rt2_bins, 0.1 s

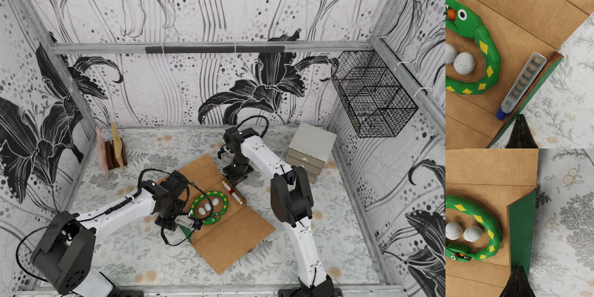R 389 -85 71, -11 15 -98, 58 -79 -19, 0. L 245 119 65, 10 -14 -99, -90 40 -15, 0. Camera -117 -38 910, 63 0 -78, -1 -100 0

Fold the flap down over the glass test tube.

0 128 128 128 128 128 128 255 128 128 128 128 128 128 255
